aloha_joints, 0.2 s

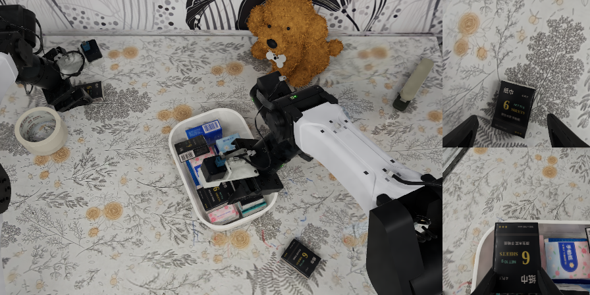R joints 25 120 94 -64 -41 -89, 314 -39 102, -27 59 -76, 91 41 0, 39. L joints 5 147 133 -57 23 65, 569 290 51, 33 -35 -88, -88 -46 -15, 74. Camera 52 -39 808, 44 2 -90, 2 -100 -1
[0.091, 2.568, 2.316, -1.000, 0.405, 1.141, 0.81, 0.429, 2.089, 1.641, -1.125, -0.708, -1.554, 0.43]

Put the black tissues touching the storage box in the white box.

[0.080, 2.586, 2.265, -0.913, 0.388, 1.086, 0.83, 0.427, 2.084, 1.536, -1.000, -0.709, -1.511, 0.27]
